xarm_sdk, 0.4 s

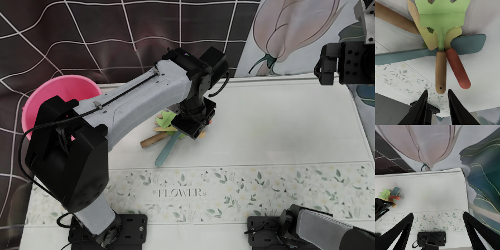R 280 -277 306, 48 0 -88, -1 -100 0, 95. L 244 0 92, -10 -11 -99, 82 -58 -2, 38. Camera -3 0 700, 40 4 -92, 2 -100 -4
right.set_servo_cartesian([279.6, -276.7, 306.3, -179.7, -28.7, -0.9])
right.set_gripper_position(850)
left.set_servo_cartesian([243.7, -0.5, 92.2, -178.9, 8.2, 54.8])
left.set_gripper_position(345)

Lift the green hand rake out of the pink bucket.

left.set_servo_cartesian([247.0, -2.4, 65.4, -180.0, 8.4, 54.2])
left.set_gripper_position(332)
